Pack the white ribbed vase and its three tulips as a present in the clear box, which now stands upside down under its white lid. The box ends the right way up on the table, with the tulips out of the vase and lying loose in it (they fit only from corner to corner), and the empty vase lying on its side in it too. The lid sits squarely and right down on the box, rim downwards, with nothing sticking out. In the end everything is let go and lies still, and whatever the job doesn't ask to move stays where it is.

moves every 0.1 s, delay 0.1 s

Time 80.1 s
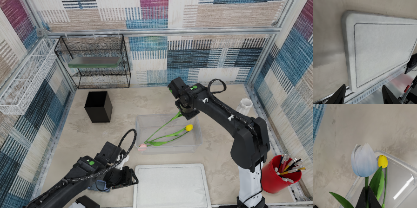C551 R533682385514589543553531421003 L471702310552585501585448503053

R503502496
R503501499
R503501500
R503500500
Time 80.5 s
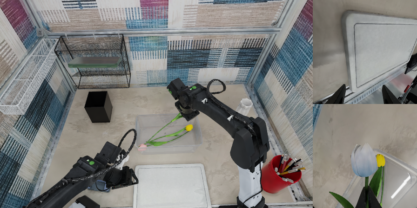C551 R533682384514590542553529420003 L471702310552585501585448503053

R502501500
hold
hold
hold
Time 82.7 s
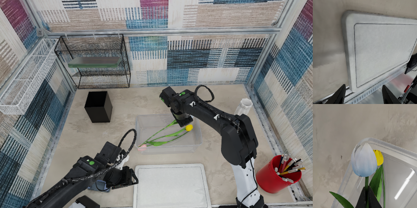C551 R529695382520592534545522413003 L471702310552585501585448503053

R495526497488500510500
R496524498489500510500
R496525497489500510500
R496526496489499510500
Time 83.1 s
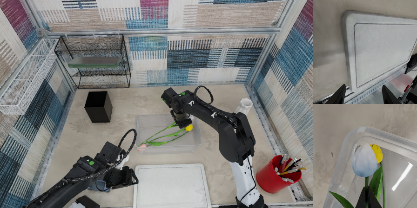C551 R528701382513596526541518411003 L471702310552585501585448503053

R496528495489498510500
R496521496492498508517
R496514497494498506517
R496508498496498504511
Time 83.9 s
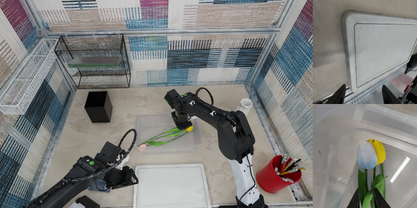C551 R527707381506598519540515410019 L471702310552585501585448503053

R499471493
R504452493500499499500
R509439492503499497500
R525446493506498492507
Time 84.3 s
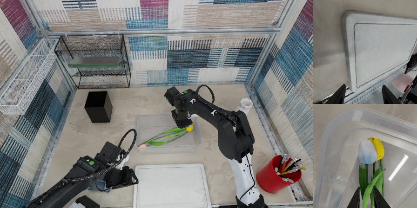C551 R527701381505598517541514410019 L471702310552585501585448503053

R539453495510496488507
R542463499511496487500
R547471503512496484506
R549475508514496482506
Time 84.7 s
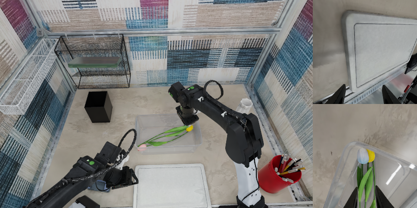C551 R536691379513596524546515412028 L471702310552585501585448503053

R541479508513496484500
R542476511516495483506
R543474514519495482506
R535476512517496485500
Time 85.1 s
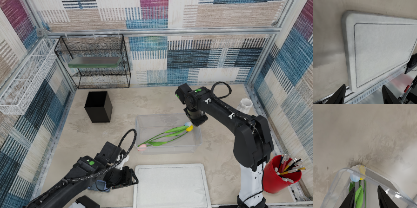C551 R549690379527591532553513416036 L471702310552585501585448503053

R536476515518496484506
R538476518519496482506
R544479516520496479509
R546477518522496477506
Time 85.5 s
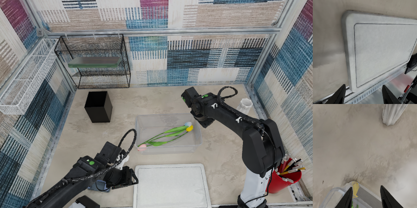C551 R560690381539582542560513421044 L471702310552585501585448503053

R543475518523496476509
R540474520524497476506
R537472519524498476509
R536471518524499476506
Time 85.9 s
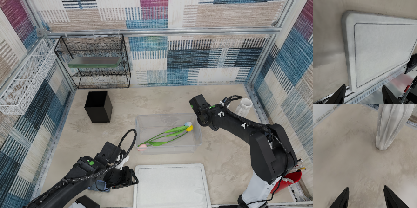C551 R573692383553565555567508426055 L471702310552585501585448503053

R533468515523500476509
R530465513523501477506
R527463511522502479508
R525461508522503481506
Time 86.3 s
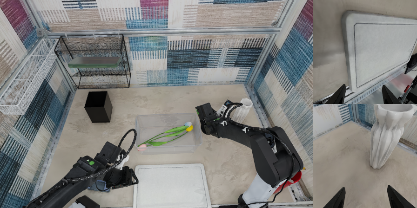C551 R581692384562548562571500429064 L471702310552585501585448503053

R518462507519504487500
R515461505518504489506
R513462503517504490506
R514467499515505491500
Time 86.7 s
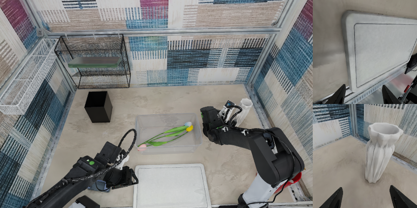C551 R587688385568530567571496430074 L471702310552585501585448503053

R512471499513505494500
R512469498514505493506
R515469495514505491506
R513474494512505492500
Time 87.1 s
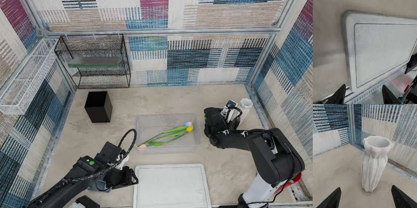C551 R589685385571521567570494429078 L471702310552585501585448503053

R509477497510505496500
R504480500509504499500
R502485500507503500500
R502487500507502501500
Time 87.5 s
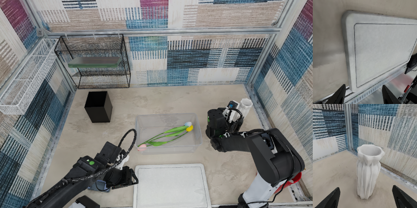C551 R592682384573514567568493427079 L471702310552585501585448503053

R502489500506502501500
R501491500505502501500
R501494499504502501500
R501496500
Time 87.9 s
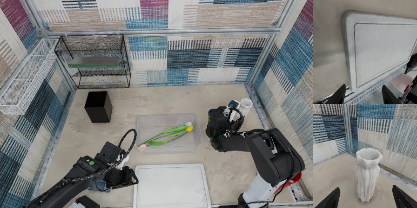C551 R592680384574511566567496425079 L471702310552585501585448503053

R500497500
hold
hold
hold
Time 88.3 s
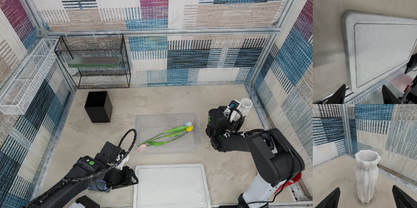C551 R592679384575511565566497425079 L471702310552585501585448503053

R509501507
R519502514
R526503521
R526505527499497500500
R521505529499495500500
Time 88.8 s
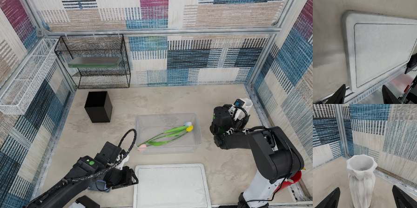C551 R601680387578511562563498422079 L471702310552585501585448503053

R518505530499494500500
R513504526499494500493
R510504523499494500493
R504503516500494500486
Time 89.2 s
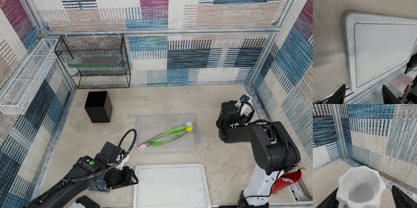C551 R608681394577511563563498423073 L471702310552585501585448503053

R500503511500495500486
R496503507499496500486
R496502506499497500486
R497503505499497500486
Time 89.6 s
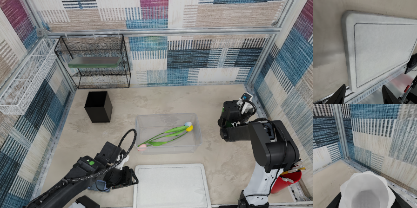C551 R609681395576511564565499424054 L471702310552585501585448503053

R497503505499497500486
R497503504499497500493
R498503504499498500493
R496489501499498500493
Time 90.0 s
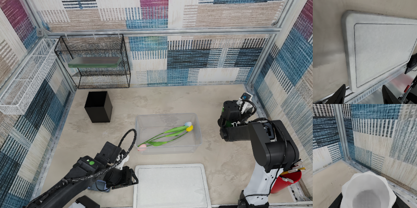C551 R609681396575511565565498424054 L471702310552585501585448503053

R494475498
R487466497497497499490
R482457495496495498490
R470454498495491496490
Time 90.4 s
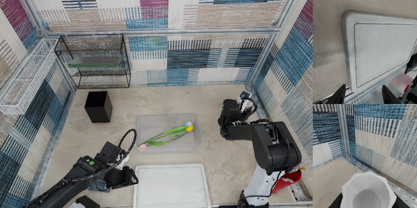C551 R606679396573516566568491427054 L471702310552585501585448503053

R462455501495488494490
R458461502492486492490
R458468502490484491490
R459470501489484491490
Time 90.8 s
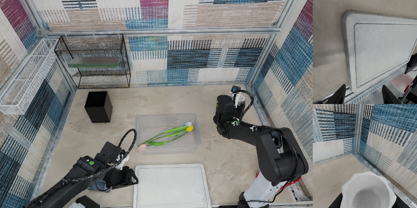C551 R595673397564520574577480439054 L471702310552585501585448503053

R459468500490484490490
R458466500491483490490
R458466500492483490490
R459467498492483490490
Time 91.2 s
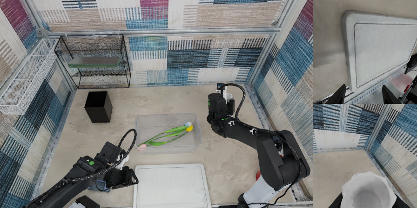C551 R579672399549529582585461463054 L471702310552585501585448503053

R460467498491483490490
R460467496491483490490
R460467496492483490490
R460469494492482490490
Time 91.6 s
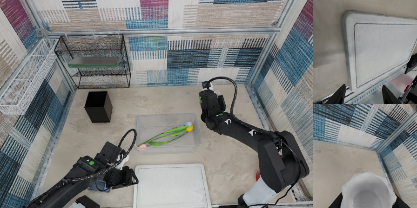C551 R565670400535538585585449487054 L471702310552585501585448503053

R460472493491482490490
R461474493491482490490
R461477493491482490490
R460482492490482489490
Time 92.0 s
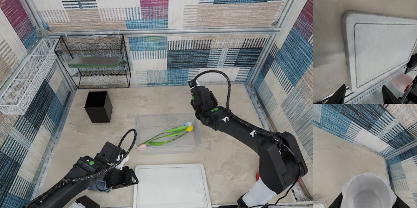C551 R551665399521546586581442511054 L471702310552585501585448503053

R460488492489481488490
R460490491488481487490
R461490490489481488490
R461489488489481488490
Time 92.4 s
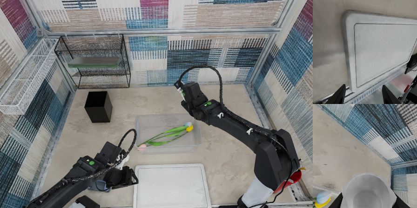C551 R537665398509557582570438536054 L471702310552585501585448503053

R461489487489480488490
R462490486489480488490
R463492485490480488490
R464494483490479488490
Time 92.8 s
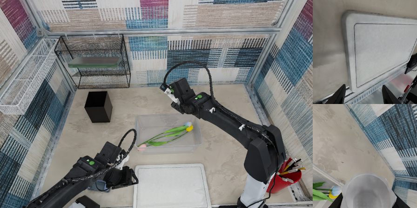C551 R523665395498567574554439558054 L471702310552585501585448503053

R464496481489479488490
R464496481489479488490
R464497480490478489490
R466499477490478489490
